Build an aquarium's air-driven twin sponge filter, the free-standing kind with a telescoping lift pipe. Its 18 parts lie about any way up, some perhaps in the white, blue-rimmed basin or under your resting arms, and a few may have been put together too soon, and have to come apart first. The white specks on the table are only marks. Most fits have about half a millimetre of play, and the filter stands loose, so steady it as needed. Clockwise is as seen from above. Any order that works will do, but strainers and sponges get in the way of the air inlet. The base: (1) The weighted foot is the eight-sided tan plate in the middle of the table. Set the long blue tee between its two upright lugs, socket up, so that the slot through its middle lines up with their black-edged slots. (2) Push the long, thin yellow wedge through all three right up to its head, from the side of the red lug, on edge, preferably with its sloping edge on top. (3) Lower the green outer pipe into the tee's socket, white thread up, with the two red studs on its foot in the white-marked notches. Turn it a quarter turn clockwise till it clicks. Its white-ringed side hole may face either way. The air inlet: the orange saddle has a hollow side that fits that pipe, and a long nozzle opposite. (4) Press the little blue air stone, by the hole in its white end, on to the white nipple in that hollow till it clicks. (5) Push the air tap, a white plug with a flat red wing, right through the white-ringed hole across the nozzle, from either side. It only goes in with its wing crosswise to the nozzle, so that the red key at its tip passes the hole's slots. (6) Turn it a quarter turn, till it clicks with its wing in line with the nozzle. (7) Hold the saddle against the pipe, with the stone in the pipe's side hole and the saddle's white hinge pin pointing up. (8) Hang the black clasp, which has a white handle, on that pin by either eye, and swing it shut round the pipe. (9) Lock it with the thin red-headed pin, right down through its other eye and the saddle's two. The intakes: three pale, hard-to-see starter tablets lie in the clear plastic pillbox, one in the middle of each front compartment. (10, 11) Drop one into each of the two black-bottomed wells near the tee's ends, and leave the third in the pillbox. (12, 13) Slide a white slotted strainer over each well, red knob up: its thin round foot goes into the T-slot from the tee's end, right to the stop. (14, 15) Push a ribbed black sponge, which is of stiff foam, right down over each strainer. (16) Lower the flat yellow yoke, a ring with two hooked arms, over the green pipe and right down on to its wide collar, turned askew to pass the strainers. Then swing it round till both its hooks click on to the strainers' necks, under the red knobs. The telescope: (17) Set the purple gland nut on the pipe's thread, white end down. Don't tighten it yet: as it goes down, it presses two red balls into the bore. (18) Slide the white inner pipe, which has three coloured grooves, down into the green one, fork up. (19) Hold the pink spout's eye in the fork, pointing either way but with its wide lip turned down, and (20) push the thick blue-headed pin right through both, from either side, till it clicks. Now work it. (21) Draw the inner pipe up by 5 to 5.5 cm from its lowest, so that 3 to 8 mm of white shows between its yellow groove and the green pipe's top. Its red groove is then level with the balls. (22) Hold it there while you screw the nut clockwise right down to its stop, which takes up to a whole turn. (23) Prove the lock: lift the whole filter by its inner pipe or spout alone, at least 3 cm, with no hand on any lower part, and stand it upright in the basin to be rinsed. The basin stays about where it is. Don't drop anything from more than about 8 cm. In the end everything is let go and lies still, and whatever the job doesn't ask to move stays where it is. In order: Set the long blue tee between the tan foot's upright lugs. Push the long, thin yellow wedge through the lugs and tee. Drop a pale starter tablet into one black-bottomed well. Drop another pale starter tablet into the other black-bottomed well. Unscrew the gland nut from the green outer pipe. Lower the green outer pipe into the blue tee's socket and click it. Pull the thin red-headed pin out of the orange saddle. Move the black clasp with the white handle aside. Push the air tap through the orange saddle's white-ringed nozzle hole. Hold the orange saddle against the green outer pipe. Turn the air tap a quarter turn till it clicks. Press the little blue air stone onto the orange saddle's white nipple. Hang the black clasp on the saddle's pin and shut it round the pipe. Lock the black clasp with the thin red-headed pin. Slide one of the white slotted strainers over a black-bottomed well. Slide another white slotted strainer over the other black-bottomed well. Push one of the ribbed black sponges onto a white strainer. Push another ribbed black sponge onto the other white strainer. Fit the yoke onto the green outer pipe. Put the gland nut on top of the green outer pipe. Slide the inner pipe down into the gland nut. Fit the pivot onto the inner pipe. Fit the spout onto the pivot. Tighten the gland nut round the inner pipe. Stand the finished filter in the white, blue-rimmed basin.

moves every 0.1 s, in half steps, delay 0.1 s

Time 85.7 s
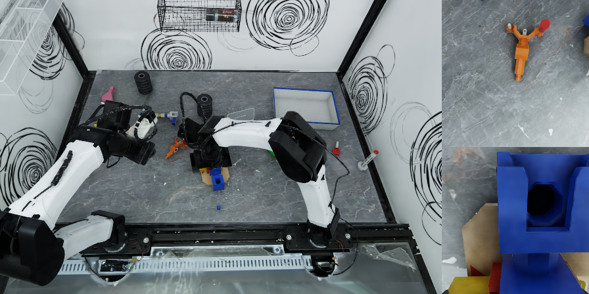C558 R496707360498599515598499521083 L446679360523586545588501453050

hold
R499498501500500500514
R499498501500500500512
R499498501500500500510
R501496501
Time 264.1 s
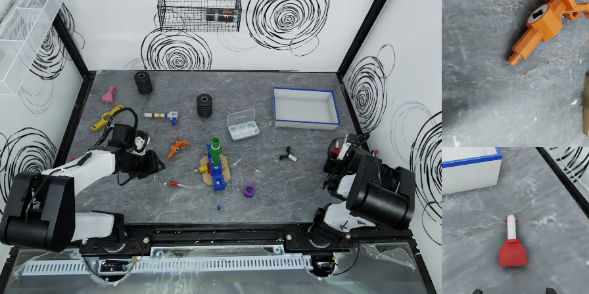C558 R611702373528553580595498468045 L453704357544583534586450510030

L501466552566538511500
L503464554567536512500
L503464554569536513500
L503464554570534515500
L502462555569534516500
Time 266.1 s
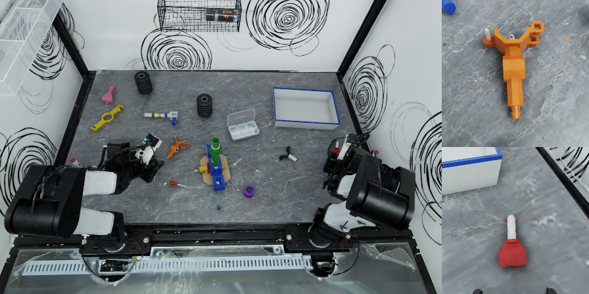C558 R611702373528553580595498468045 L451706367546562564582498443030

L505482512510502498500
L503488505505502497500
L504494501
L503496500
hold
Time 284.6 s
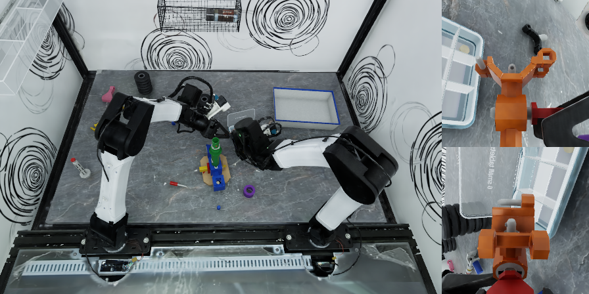C558 R518693385473561574534578448040 L512697387588547490524439425013

R514496505503512497500
R510496504503510497500
R507496501503508497500
R503498500
hold
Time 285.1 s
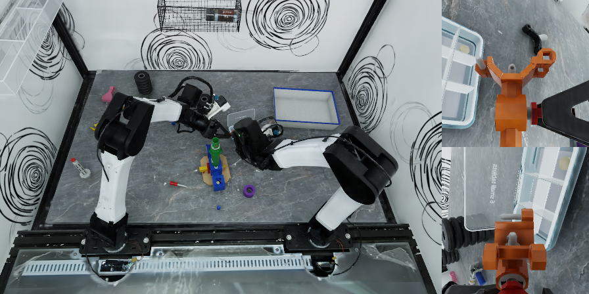C558 R519693386478560577532579448040 L512697387588547490524439425013

hold
hold
hold
hold
R499500499499498501476
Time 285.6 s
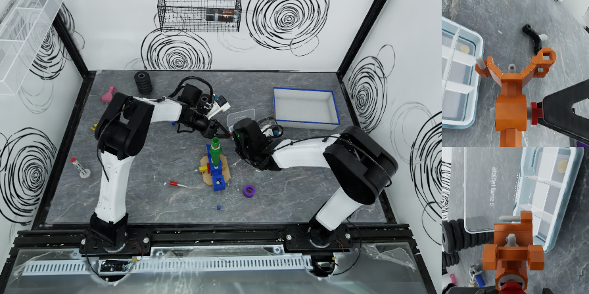C558 R520693386479560577532579447040 L512697387588547490524439425013

R499500499499498501476
R499500499500498500487
R499500499500498500490
R499500499499498501490
R499500499500498500490
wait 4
R500500503499500501490 L501498499500500497490
R502502507 L504496496
R503504508 L504496496500502497490
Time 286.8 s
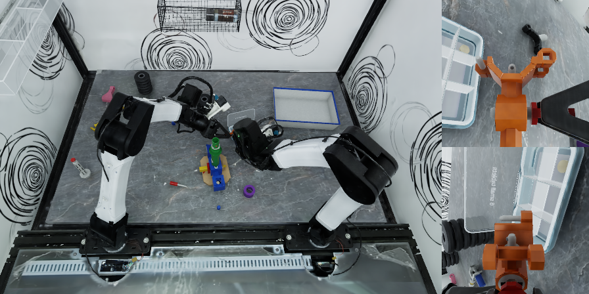C558 R520693386478560577532579447027 L512697387588547490524439425013

R503506508 L505494494
R500504506 L505494494
R500504506 L505494494
R499504504 L501496499
R496504502 L497500503500500500490
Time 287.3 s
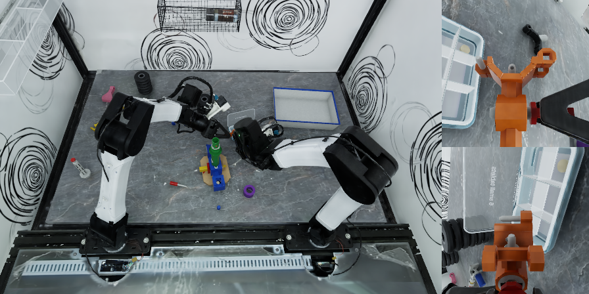C558 R520693386478561576532579447027 L512697387588547490524439425013

R496502502 L496500504
R497502503 L497500503
R499502504 L497500503
R499502504
R499502504
R500502506
R502502504
R500500503
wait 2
R501498501503494494490
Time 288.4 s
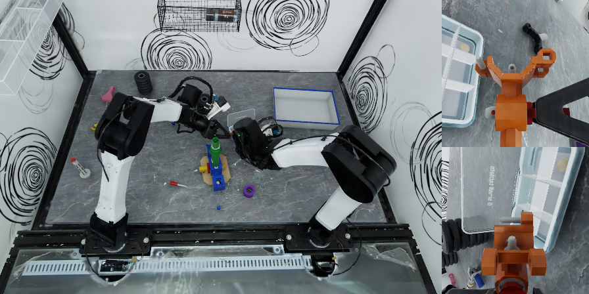C558 R519694386478561576532578447027 L512697387587547489524438425013

R503498503504488487490
R501500501506480476490
R500500500508472467490
R501500499509468460490
R501500499510466458490
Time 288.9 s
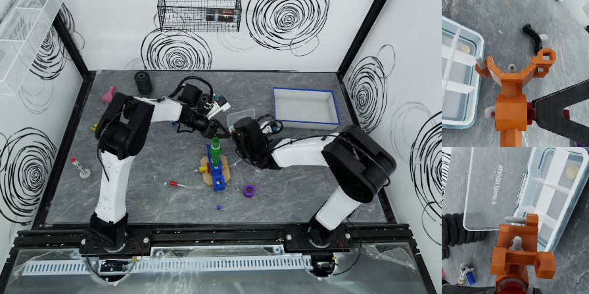C558 R520693387478561576547575454027 L512697387587547489524439425013

R500500497510464456490
R500500497510464456490
R498500496510464456490
R497500495510464456490
R497500495513464455490
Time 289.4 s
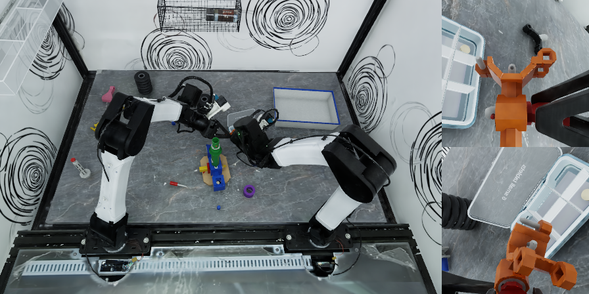C558 R520693387477561576572563471027 L512697388587547489524439425013

R498500496513464455490
R500500497513464455490
R500500497513464455490
R500500497513464455490
R500500497513466455490
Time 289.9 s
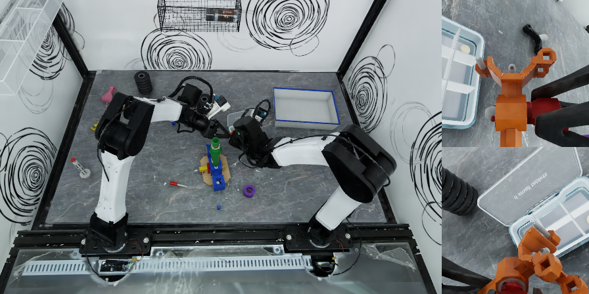C558 R520693387477561576590544492027 L512697388587547489524439425013

R500500497513466455490
R500500497512466454490
R500500497512466454490
R500500497512466454490
R500502497513466455490
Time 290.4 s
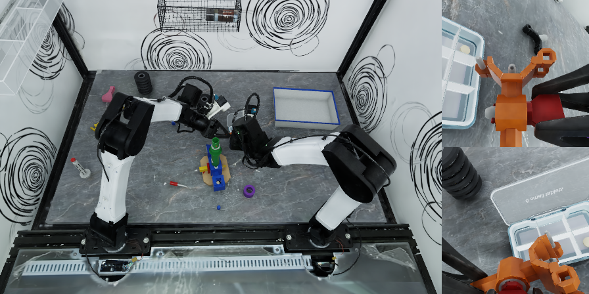C558 R519692387477561576597522511027 L512697388588547489524439425013

R500502497513466455490
R500502497514466454490
R500502497514466454490
R500502497509474465490
R500502497506484478490
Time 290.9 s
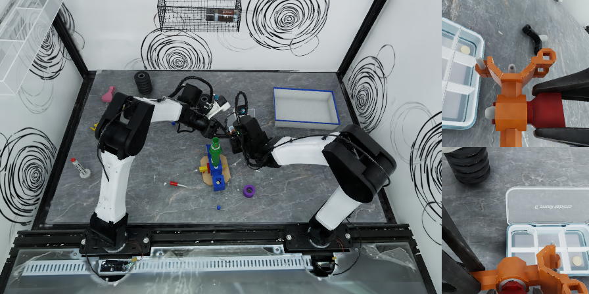C558 R519692388477561576594494533027 L512697388588547490524439425013

R500502497504492487490
R500502497501496493490
hold
hold
hold
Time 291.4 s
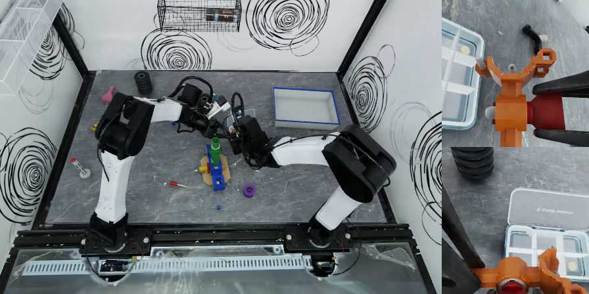C558 R519692388477561576592490537027 L512697388588547490524439425013

hold
hold
hold
hold
hold
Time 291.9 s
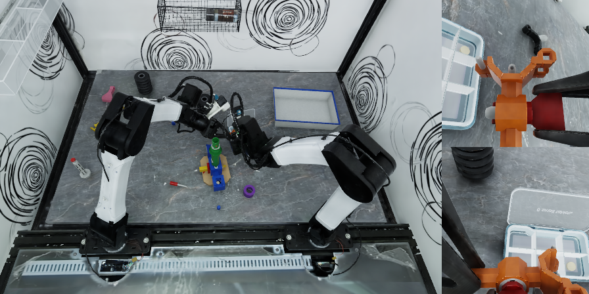C558 R519692388477561576592489537027 L512697388588547489524439425013

hold
R500502497500500500514
R500502497500500500514
R501502499500500500511
hold
L499504501
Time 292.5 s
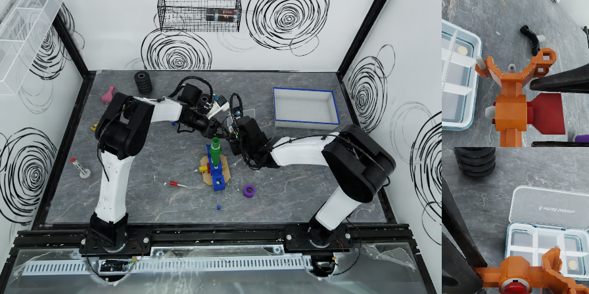C558 R519692387477562575592489537040 L512696387588546489523438425013

L499504501
R508494485499502499500 L499504501
R517488469497502495500
R524476446495500493500 L499504501
R530460430494500495500
R540468420487498496500
R549488415480498495500
R559512408473496492500
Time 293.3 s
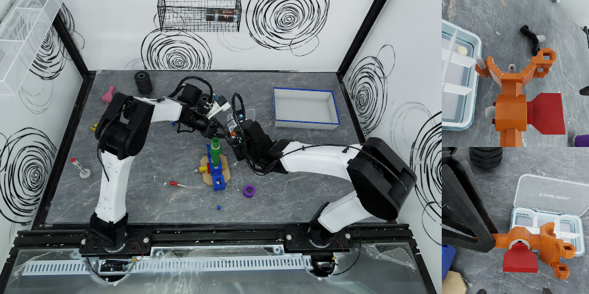C558 R522685376477564573591488540040 L512696387588546489523438425013

R546522425474494493500
R534522420471492493496
R525520412467492495500
R524518395463490494500
R522514418471494496500
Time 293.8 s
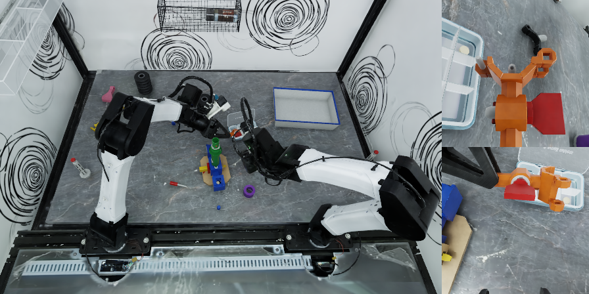C558 R528687362476576561588491547036 L512697388588547489524439425013

R514514419468496493500
R505516413466496493500
R497510414466496493500
R488506414464496495495
R481506413461498492495
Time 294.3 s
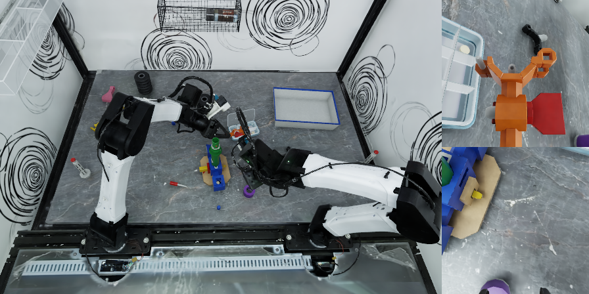C558 R527690347477586545585495553034 L512697387588547489524439425013

R483512420464500492500
R474516421463502488500
R470516422461504487500
R468512434467504489500
R463516440467506486500
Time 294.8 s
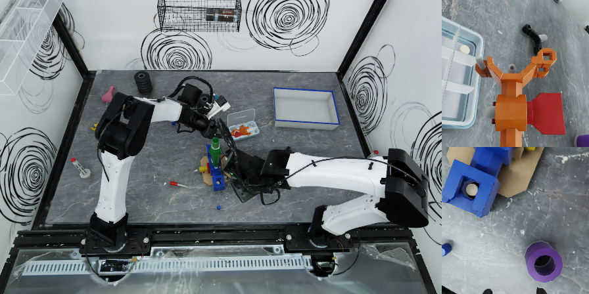C558 R519693333482595525582500557032 L512697387588547489524439425013

R457518440465506482500
R460516448468506482500
R453520466471506482500
R451518483472508480500
R446520492473506479500
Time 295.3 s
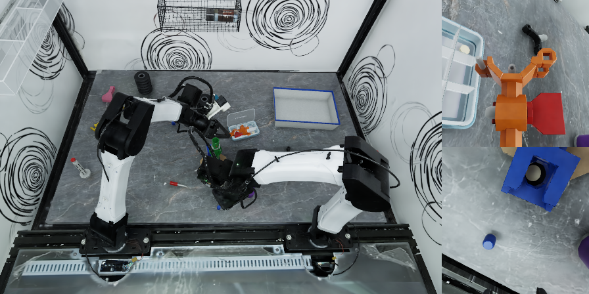C558 R507697327492599509583501555032 L512697387588547489524439425013

R468512490482506484500 L494502497504506501490
R501502487487504488500 L490504496510512501490
R520494486491504492500 L486504498520520499490
R518492492493504493500 L482498505530526497490
R514492494494504495500 L481490512538530494490
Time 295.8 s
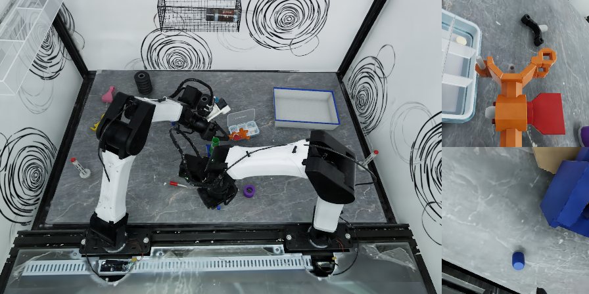C558 R502700326497600503584501555032 L511699386586549486519443420013

R514492494496504496500 L479486511542534492490
R510494495 L481486507543536491490
R505494497 L482488502542538489490
R503494500 L483488504542538486490
R500494500 L483486507543538485490
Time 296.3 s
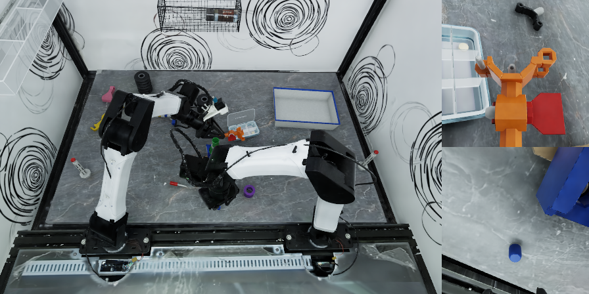C558 R503700325500600501585500553032 L507700390584551483501466406013

R499494501 L482484505542538484490
R496494502 L483482504539536484490
R496494502 L489482501530530484490
R496496502 L487482499527528484490
R499496501 L489484501527528484490
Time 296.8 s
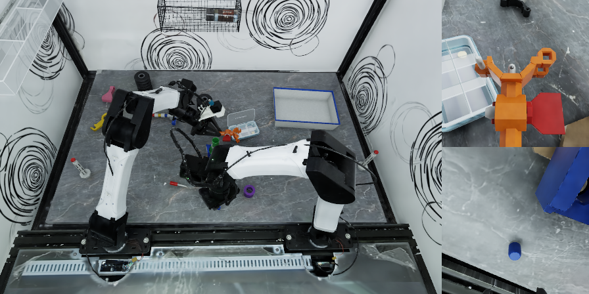C558 R503699325499600501585500553032 L504700392583551479481491402013

L487482502525524484490
L492482500515516486490
L496482496505510488490
L500480494500506492490
L501480496497504492490
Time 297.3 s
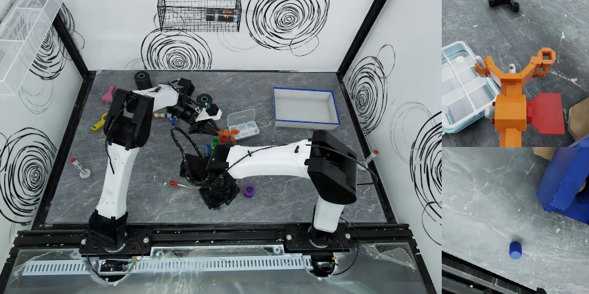C558 R503699325499600501585501553032 L503700393583551477471503404013

L501480496497502492490
L503480497495500493490
L501484499495500493490
L500486500
L499490501
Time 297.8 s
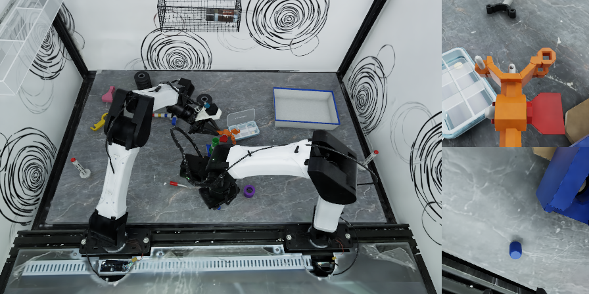C558 R503699325499600501585501553032 L503698392584548476471503404013

hold
hold
hold
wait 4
R501514501
R501526501
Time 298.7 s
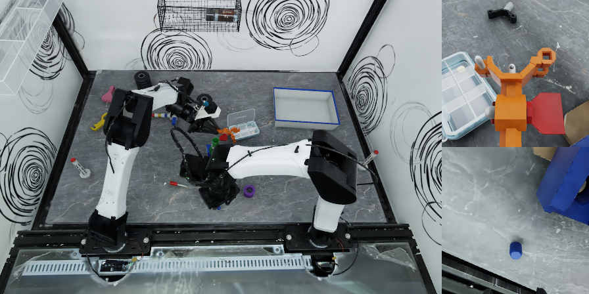C558 R503699325498600501585501553032 L503697392585547475471502404013

R504542501
R508550500
R507552501
R506546500500500494500
R506546500498500493500
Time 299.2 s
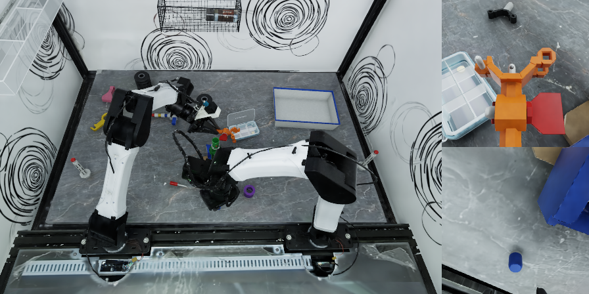C558 R503703326497600502585502553032 L503697392585547475471502404013

R507544498498500493500
R510542498498500493500
R511538497500500492500
R511538497498500490500
R513540498498500490500
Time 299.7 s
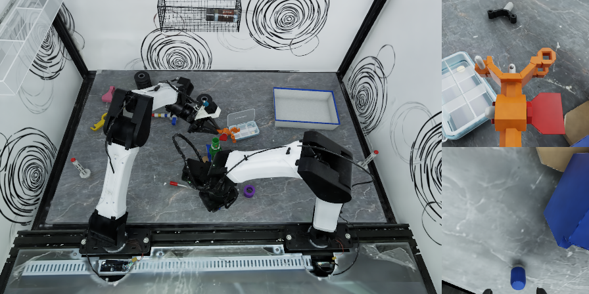C558 R502707326496600502585502553032 L503697392585547475471503404013

R514540496498500490500
R514536496500500492500
R514530496498500493500
R514526496498500493500
R514524496498500490500
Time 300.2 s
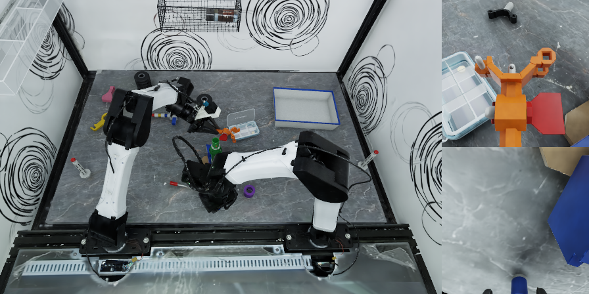C558 R502709326496600502585502553032 L503698392585547475471503404013

R514524496498500490500
R514524496498500490500
R513520498498500493500
R510512498
R506504500
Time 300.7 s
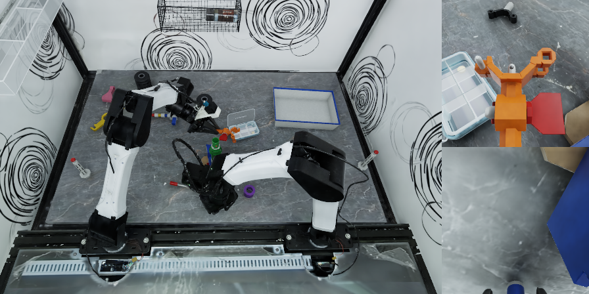C558 R503711326499600501585501553032 L503698392585547475471503404013

hold
hold
R500502500500500500474
R500500500500500500474
R500500500500500500488
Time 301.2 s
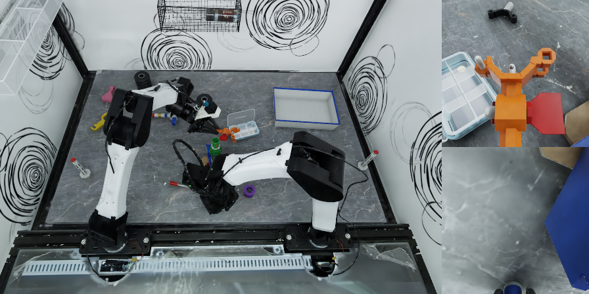C558 R504712326499600501585500553011 L503698392585547475471503404013

R500500500500500500495
R500500500500500500495
R500500500500500500495
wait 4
R508482497498500496490
R518462495498500493490
R515434495498500493490
R504408498
R516404488503498505490
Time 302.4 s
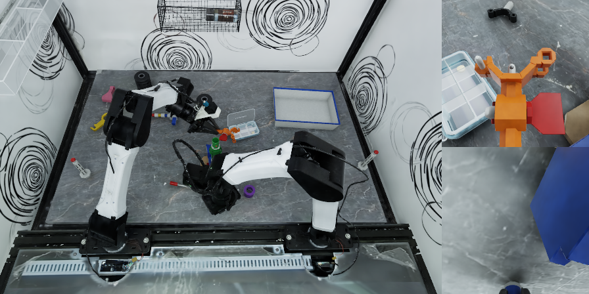C558 R506708325505600499585496553011 L503698392584548475471503404013

R540414474503498508490
R572432468
R589448470499500499490
R592458472
R570466479
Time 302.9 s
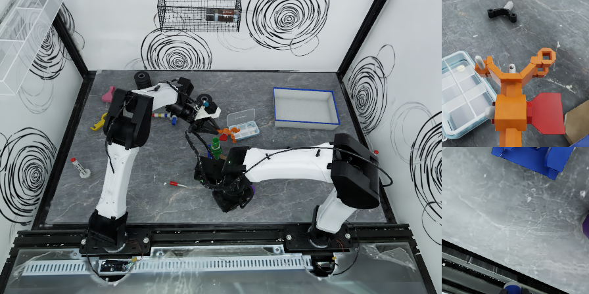C558 R515697322501600501585499553011 L503698392584548475471503404013

R569466495
R571466510
R586466518
R581466532496500507490
R572468543494502513490
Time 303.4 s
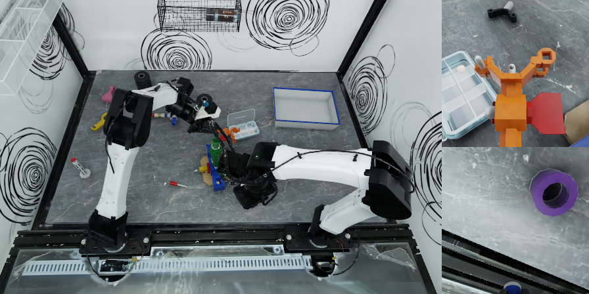C558 R529692324501600501587499550011 L503698392584548475471503404013

R551478535492500512490
R531482528488504522490
R516484525488508532490
R510484531485518540490
R502482537488522546490
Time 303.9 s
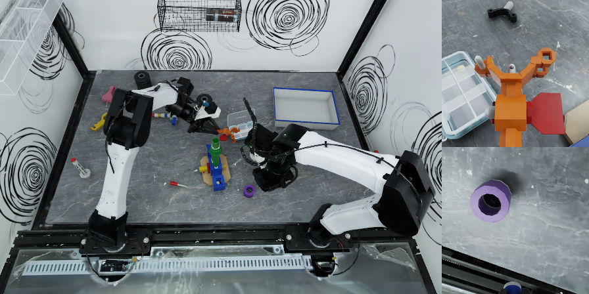C558 R540689334492600497592509538011 L503698392584548475471503404013

R494482537490520550490
R488482537491520551490
R482478541494518554490
R478478542497518557490
R476478545500518557490
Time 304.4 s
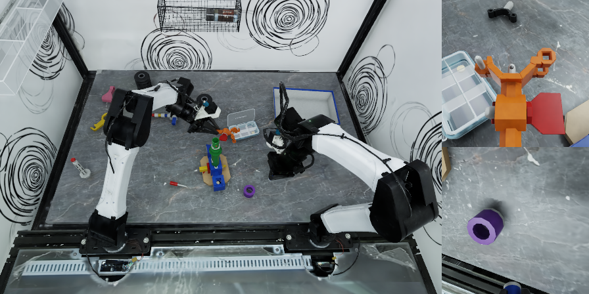C558 R544689344465593495593536513011 L503698392584548475471503404013

R473480548500518557490
R470480554502518558490
R469480558505518558490
R468478563509518559490
R465474566513516560490
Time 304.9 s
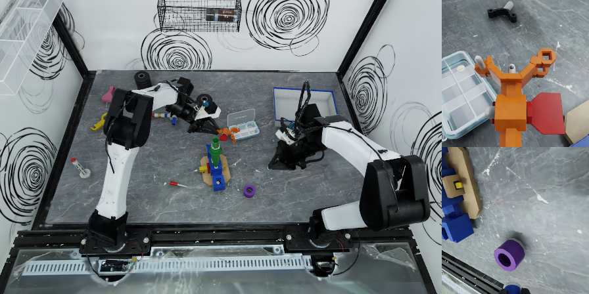C558 R544689353442582501582558496011 L503698392584548475471503404013

R463470574518516561490
R460466580522516563490
R458464586526516561490
R455462589529514561490
R451460588530512556490
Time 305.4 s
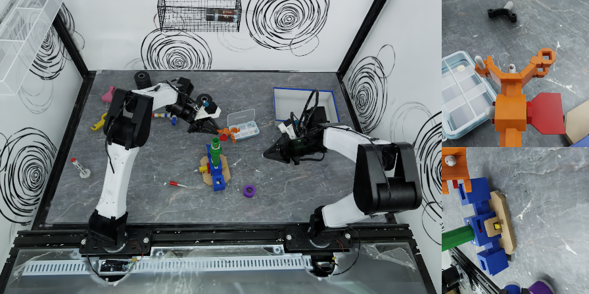C558 R540691367421559517558581489011 L503698392584548475471503404013

R446460584531510552490
R446458575527508545490
R446458567526504540490
R445462555520502534490
R447470547516502530490
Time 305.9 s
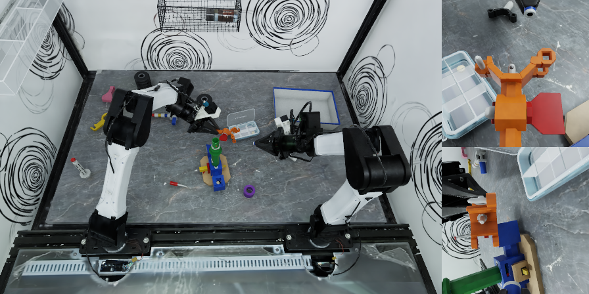C558 R533693379413540529539592489011 L503698392584548475471503404013

R459468531514500523490
R462468528512498519490
R466468526515498516490
R465476525512498514490
R471476523512498511490
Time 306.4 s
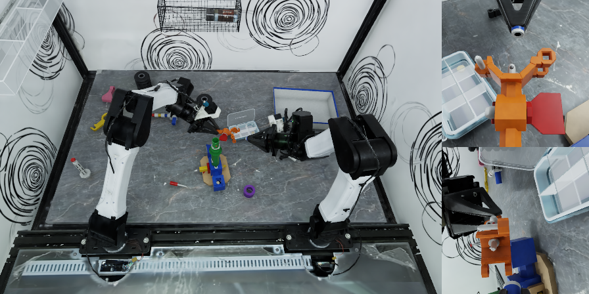C558 R527695383411533531530594487011 L503698392584548475471503404013

R473470521515498508490
R474468520516496506490
R470470519516496506490
R468476517513494506490
R470478516513496506490
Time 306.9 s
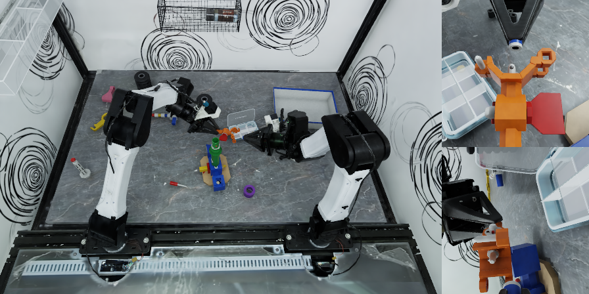C558 R524696384410532531529595486011 L503698392584548475471503404013

R475474516513496506490
R480470514516496506490
R484468515516496506490
R484468512514496505490
R485470511514494505490
